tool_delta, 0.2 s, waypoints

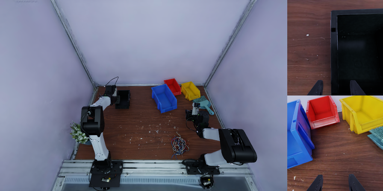R 351 793 497, -9 41 91, 99 16 3, 41. L -254 798 624, 1 80 60, 100 1 -3, 40. Camera 881, -1 77 64, 100 1 0

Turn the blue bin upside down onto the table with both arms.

R504488502506488518499 L525527456491510506501
